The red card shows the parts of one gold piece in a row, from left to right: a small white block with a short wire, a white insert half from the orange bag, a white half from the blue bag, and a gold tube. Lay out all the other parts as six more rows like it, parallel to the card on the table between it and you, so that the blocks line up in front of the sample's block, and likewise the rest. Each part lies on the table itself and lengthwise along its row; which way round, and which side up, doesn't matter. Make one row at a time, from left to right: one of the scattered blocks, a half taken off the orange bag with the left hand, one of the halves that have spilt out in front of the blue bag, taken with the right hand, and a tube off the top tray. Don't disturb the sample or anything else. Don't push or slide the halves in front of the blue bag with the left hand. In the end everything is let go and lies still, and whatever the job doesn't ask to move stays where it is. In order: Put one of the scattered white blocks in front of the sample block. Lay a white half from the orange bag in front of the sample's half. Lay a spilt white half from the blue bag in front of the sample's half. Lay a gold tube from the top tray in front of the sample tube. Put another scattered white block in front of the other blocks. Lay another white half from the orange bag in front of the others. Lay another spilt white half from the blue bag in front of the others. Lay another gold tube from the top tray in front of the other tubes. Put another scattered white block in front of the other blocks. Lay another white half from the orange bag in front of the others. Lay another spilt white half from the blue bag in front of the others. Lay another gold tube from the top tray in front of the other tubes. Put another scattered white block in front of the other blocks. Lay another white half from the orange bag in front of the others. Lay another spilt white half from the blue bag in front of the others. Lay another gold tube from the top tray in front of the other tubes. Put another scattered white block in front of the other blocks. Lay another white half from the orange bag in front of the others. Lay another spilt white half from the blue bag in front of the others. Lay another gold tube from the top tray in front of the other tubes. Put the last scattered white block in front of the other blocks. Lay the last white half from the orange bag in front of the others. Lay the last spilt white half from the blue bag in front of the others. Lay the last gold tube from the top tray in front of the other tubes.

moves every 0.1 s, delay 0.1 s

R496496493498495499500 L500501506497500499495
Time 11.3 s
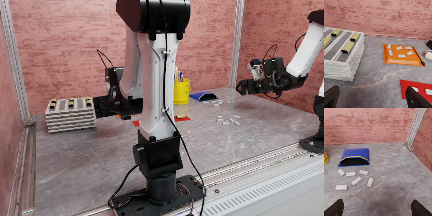C519 R599564516473530591595496530093 L458563445461530587590492543094

R492492487496489499500 L500502512493500498495
R487493479494483498490 L500502521490500497492
R483498474492479497490 L498499526489500497494
R481513470489476495489 L497504527487499496491
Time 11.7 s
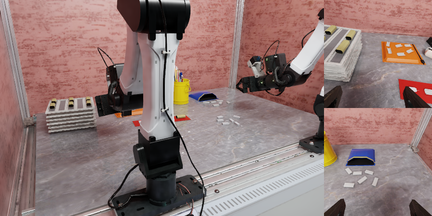C519 R597560513464531588592496539087 L459563449463535586590492542086

R480522467488475493494 L497510525485498495493
R480523466488475493491 L498512525484498494490
R480521465489474493494 L499511524484498494493
R480516464490474493491 L498510524484498494491
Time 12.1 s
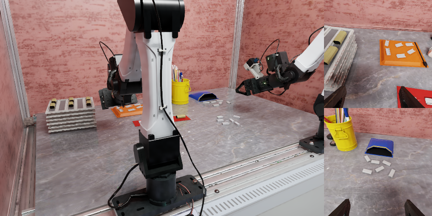C519 R591564505448542574581496559075 L458564458465547581590494542075

R479513464491473493494 L499510523484498494494
R479509465492473493491 L499511522484497494491
R478504467494473493494 L500510522483497494494
R478501468495473493491 L500510522483497494491
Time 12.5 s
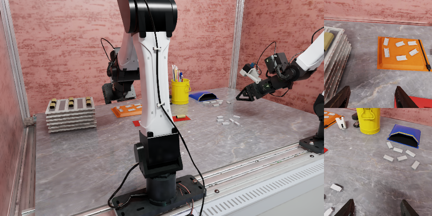C519 R586570494436554554563497578062 L457565468468561572590495544062

R477500466495473493494 L499510521483497494493
R478501465495473493491 L500510520483497494490
R479502465495473493494 L500511518483498494494
R480503465495473492491 L501511518483498494491
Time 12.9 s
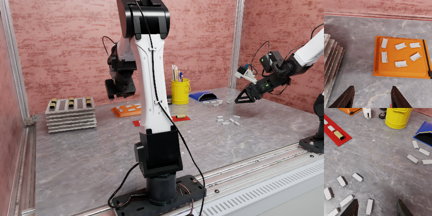C519 R581571487430561537544497590052 L456566477470570564589496546052

R481504464495473491494 L502511518483498493494
R482506463495473491491 L502511517483497493490
R484507464495475491494 L503511514483497494493
R489506472495481493500 L504510505485498495500
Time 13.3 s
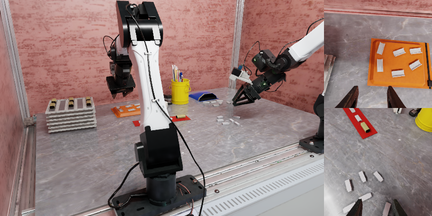C519 R574571478429568518521496598041 L455567486474579555588497547041

R491504476496483494494 L504510500487498496495
R492502479497485495494 L503509497488498496495
R491501480497486496500 L502507501490498497500
R492500481497487497500 L502506501491498498500
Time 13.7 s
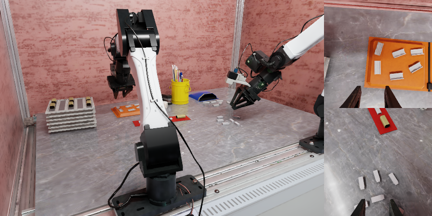C519 R572573473432573506505497600034 L456569489477585546588498548035

R494500484497490497500 L503505500493499498500
R494499485497491498500 L503505499493499498500
R494499486497491498500 L502504501493499498500
R493499487497491498500 L502504503494499498500
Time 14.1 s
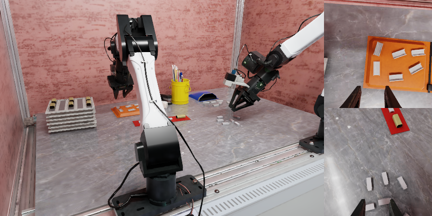C519 R570574469434575500496497600034 L456570491478588542588499548035

R494499487497492498500 L503504502494499498500
R495498489497494499500 L504505498494499499500
R497498492498496499500 L504505496495499499500
R498498494498497500500 L504504496496499499500
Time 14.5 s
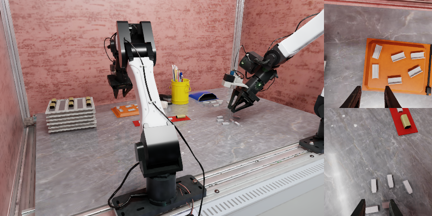C519 R569575467436577496491497600034 L456570492479590539587499548035

R497497495498497500500 L502503497
R497497495498498500500 L502502499
R497497496498498500500 L501502499
R498498496498498500500
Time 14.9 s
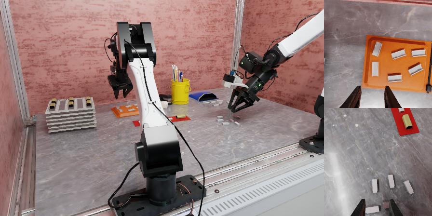C519 R569574467436577496490497599034 L456570492480591537587499549035

R499499497
R499500497
R499500498
hold
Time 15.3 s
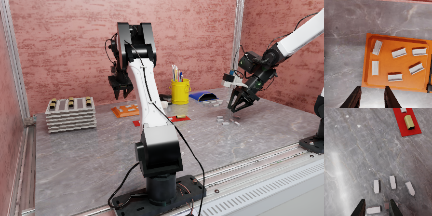C519 R569574466437577494489499599034 L456571491479591536587500549035

hold
hold
hold
R495505500500499501500
R490510499500497501500
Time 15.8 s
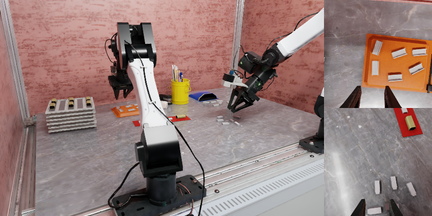C519 R568574465437577493488500599034 L456571491479591536587500549035

R487515498501496501495
R487517499502496502495
R490510501502498503500
R493511502502499502500
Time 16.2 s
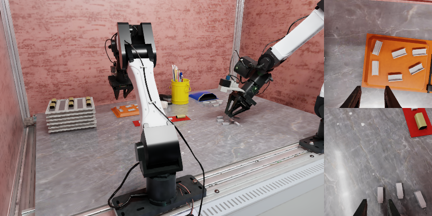C519 R565579464438577489484501599030 L456571491479591536587500549035

R495512501
R497514499
R499514499
R502514499
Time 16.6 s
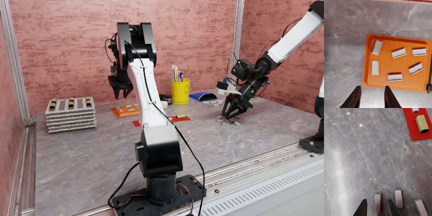C519 R563581465437577489482499598030 L456571491479591536587500549035

R503514499
R502515499
R502514499
R501513499
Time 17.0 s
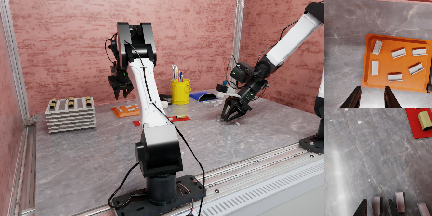C519 R562584465436576489482499598030 L456571491479591536587500549035

R503510499
R503507499
R504506499
R505506498
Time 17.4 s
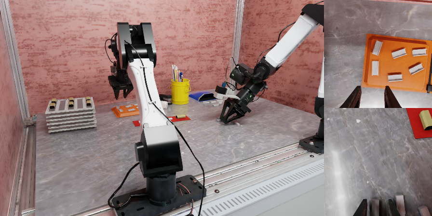C519 R562585465436576489482498598030 L456571491479591536587500549035

R505507498
R505507498
R504506499
R502503500
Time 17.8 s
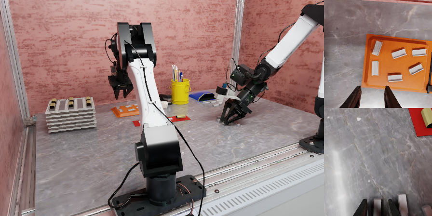C519 R562586464436576489482499598030 L456570491479591536587500549035

R501502501
R501501501
R501501501
hold
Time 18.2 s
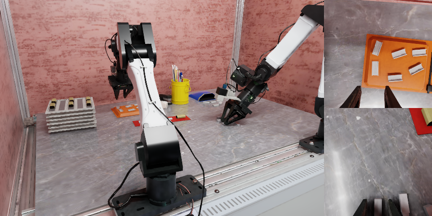C519 R562587464436576489483500599030 L456570491479591536587500549035

hold
hold
hold
R501502500500499500476
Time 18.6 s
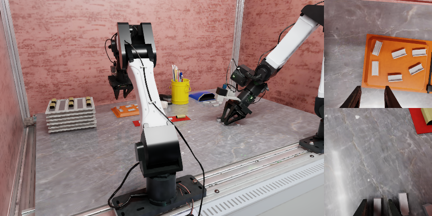C519 R563587465436576490483499599030 L456571491479591536587500549035

R501504499500499500476
R501504499500499500490
R502505499
R502504499
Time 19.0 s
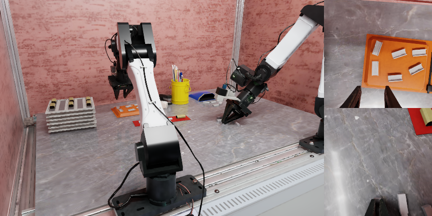C519 R562587465436576490483499599008 L456571491479591536587500549035

R503503498
R504495498
R504487499
R504477499
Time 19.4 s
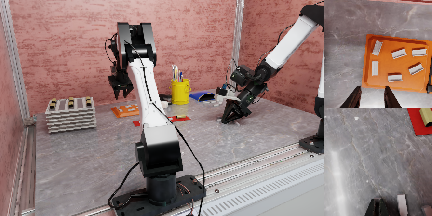C519 R562587465436576490483499599008 L456571491479591536587500549035

R502468500
R499464503
R499467503
R501476501
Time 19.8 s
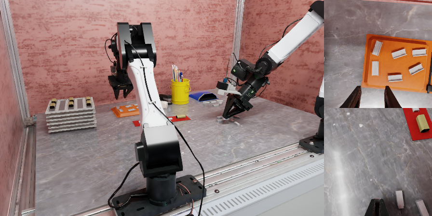C519 R563580464437577489483500599008 L456571491479591536587500549035

R502482500
R501486501
R499487502
R498487504
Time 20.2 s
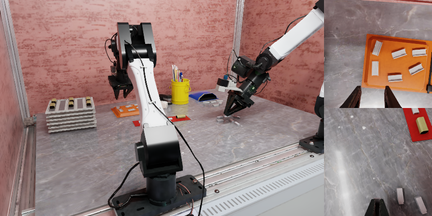C519 R564578463438578488483502599008 L456571491479591536587500549035

R497486505502500503500
R497486505503500503500
R496486505503500503500
R497488505502500503500
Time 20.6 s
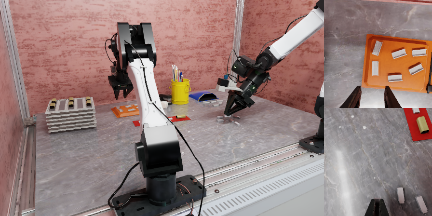C519 R564577463438577488483502599008 L456571491479591536587500549035

R498493503
hold
hold
hold
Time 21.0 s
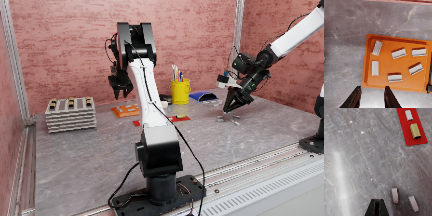C519 R563575465437577490483500599008 L456571491479591536587500549035

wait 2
R491498498500498500500
R483497498
R472495498500497500500
R465498498499496499500
R462501498499497498500
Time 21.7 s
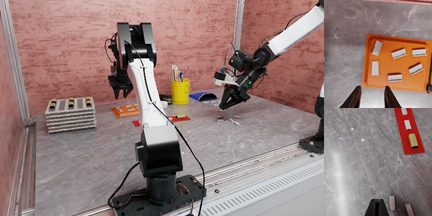C519 R557572465435575488480498598008 L456571491479591536587500549035

R463502500499499498500
R464502500499499497500
R464502501499500497500
R463503501499500497500
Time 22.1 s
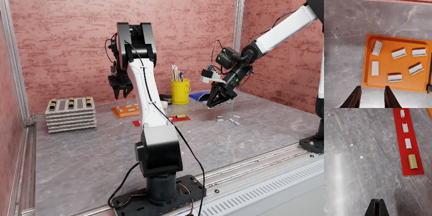C519 R545569464435574485475497597008 L456571491479591536587500549035

R464504500499499496500
R464505499499499496500
R465505499499499496500
R466506498499499495500
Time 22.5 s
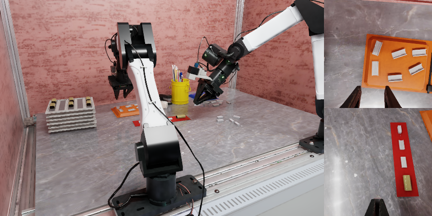C519 R532567465435574483472497596008 L456571491479591536587500549035

R470508498498500495500
R477510498498500495500
R483511498498501495500
R485512498499501495500
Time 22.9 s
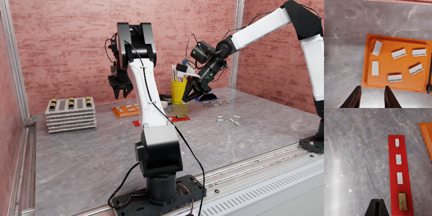C519 R522565465435574481469497595008 L456571491479591536587500549035

R485511498499500495500
R486512497499500496500
R489513497499500496500
R491514497499501496500
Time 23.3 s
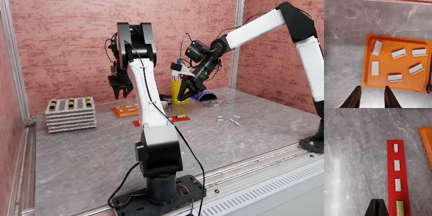C519 R517564465436574480468497595008 L456571491479591536587500549035

R490513497499501496500
R489512498500500496500
R490512498500500496500
R493513498500501496500
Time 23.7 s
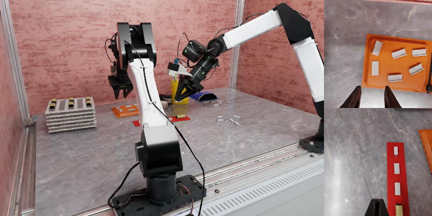C519 R515563465436574480467498594008 L456571491479591536587500549035

R497514498500501496500
R498515498500501496500
R498515498500501496500
R497514498500501496500
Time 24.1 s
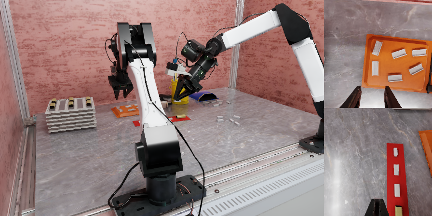C519 R514563465437575479467498594008 L456571491479591536587500549035

R497514498500501497500
R498512498499501497500
R499508499
R499503501
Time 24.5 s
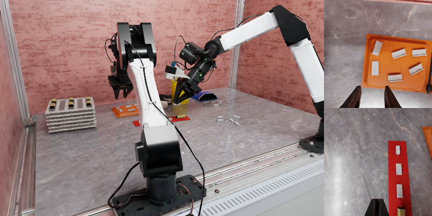C519 R514566464439576479467499594008 L456571491479591536587500549035

hold
hold
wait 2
R492501497
R485504495
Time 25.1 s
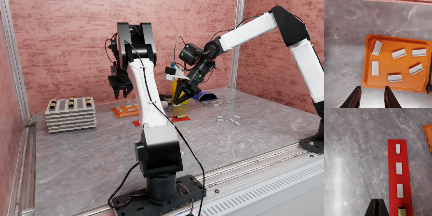C519 R514567464439577480468500595008 L456571491479591536587500549035

R476508491
R470511489
R467512490
R467512492
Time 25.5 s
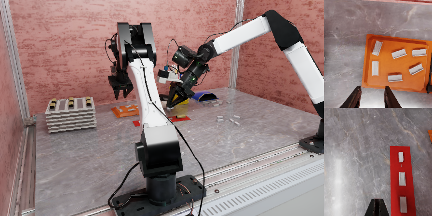C519 R506570461440577478467500594008 L456571491479591536587500549035

R468511493
R468512493
R468513493
R470514492
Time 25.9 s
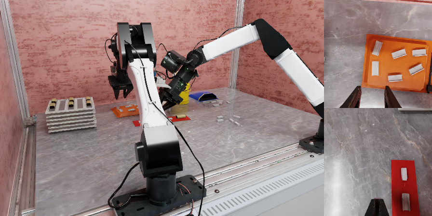C519 R495574457439576479467500594008 L456571491479591536587500549035

R481511495
R486513497
R488513498500502499500
R487513498
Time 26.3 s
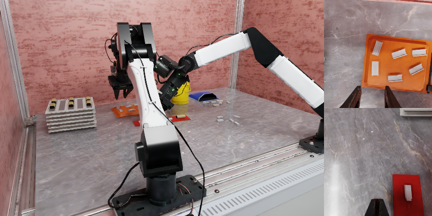C519 R487578455438576479467499595008 L456571491479591536587500549035

R491512497
R495511498
R498510500
R498510501
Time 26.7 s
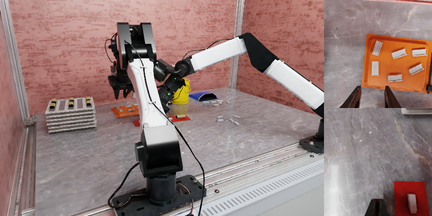C519 R485582454439576479468500595008 L456571491479591536587500549035

R498510501
R497511501
R497511501
R497511501
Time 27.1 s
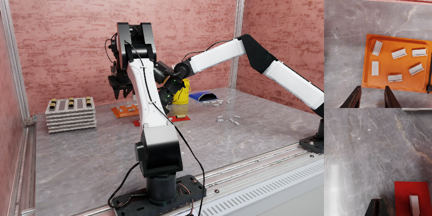C519 R484584454439577480468500595008 L456571491479591536587500549035

R498509500
R498506500
R498503500
R499503500
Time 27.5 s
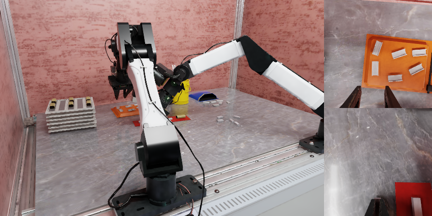C519 R484586454439577480468500595008 L456571491479591536587500549035

R499504500
R499504500
R500504500
R501504500
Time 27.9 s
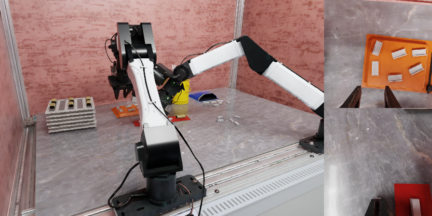C519 R483585454438576480468499595008 L456571491479591536587500549035

R502505500
R502505500
R502504499
R502503500
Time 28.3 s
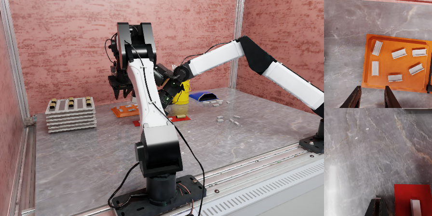C519 R483586454438576480468499595008 L456571491479591536587500549035

hold
hold
hold
hold
R500498500500500500528
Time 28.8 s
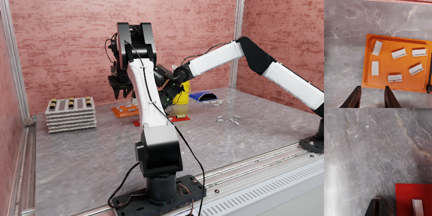C519 R484587454439576480468499595008 L456571491479591536587500549035

R500497500500500501528
R500486500500500500517
R500474501
R507464508
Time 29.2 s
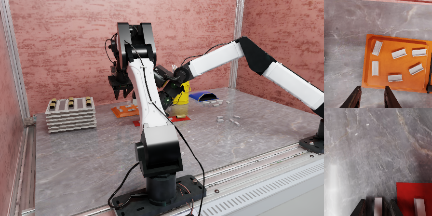C519 R484587454440577480468500595035 L456571491479591536587500549035

R512457515501501500500
R522460522502501499500
R528459528502500500500
R533463533503500500500
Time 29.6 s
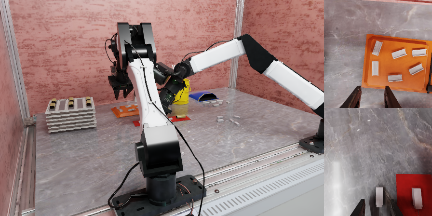C519 R488584456443580480469502595035 L456571491479591536587500549035

R535469532503499499500
R535475527502498499500
R535478524502497498500
R535478523502497499500
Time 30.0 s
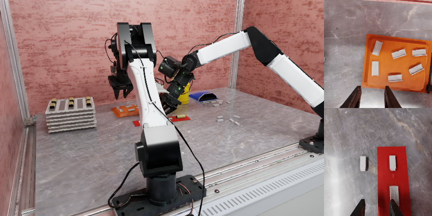C519 R499581467446582483471501596035 L456571491479591536587500549035

R534477524502497499500
R535476524502497500500
R534476524502497500500
R535477523502497499500
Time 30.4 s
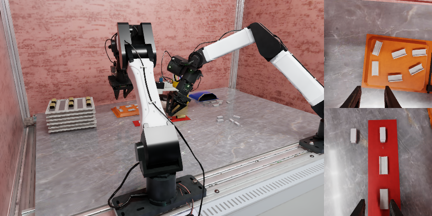C519 R509581475450585484471501596035 L456571491479591536587500549035

R534477523502497499500
R535478523502496499500
R537479522502496498500
R537479522501497498500
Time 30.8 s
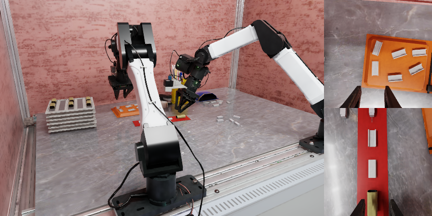C519 R519581484453587486471500596035 L456571491479591536587500549035

R537480522501497498500
R537480521502497498500
R538480521502497497500
R538480521502497497500
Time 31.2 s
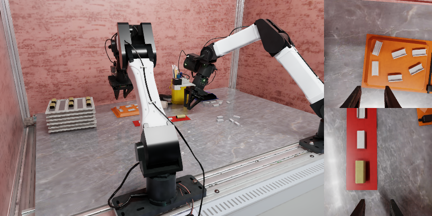C519 R530581492457589486470500595035 L456571491479591536587500549035

R538480522502497497500
R538479523503497497500 L499505503501500501500
R538478525503497497500 L498509506502499503500
R536477526504497497500 L496515508503499503500
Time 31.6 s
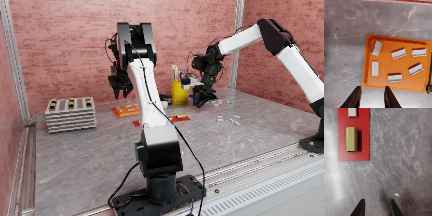C519 R541581500462591486470502595035 L456571492479591537587500549035

R535477526504497497500 L495517510504499504500
R536480524504497497500 L495516512505499504500
R538484523503497496500 L494515513506499505500
R539486523502498495500 L495514512505500504500
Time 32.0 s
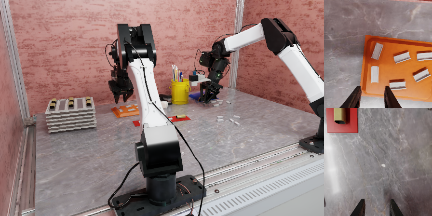C519 R551579509464593489469499595035 L455576493478589539587500550035

R538487524502498495500 L496514510504500504500
R537490522501498495500 L496512509503500503500
R535496517499497494500 L497511506503500503500
R529499511498497494500 L498510505502500503500
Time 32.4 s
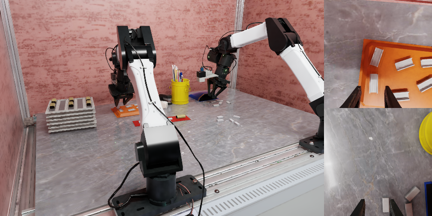C519 R561576518467594494470496595035 L455580495476588542587499550035

R525498508498497495500 L498509503
R522497505498498496500 L498505504
R520495505498498496500 L498505503
R518495504498499497500 L499507501
